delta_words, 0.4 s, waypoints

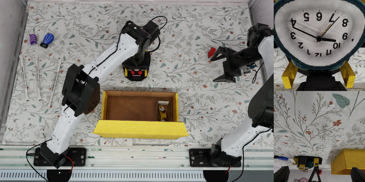R 321 766 344, -52 86 0, -1 0 -100, 91. L 6 806 369, 1 100 1, 100 -1 -2, 35. Camera 867, 1 95 31, 100 -1 0

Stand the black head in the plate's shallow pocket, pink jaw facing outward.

R right 0 open 1 L left 2 down 10 away 2 tipaway 0 close 11
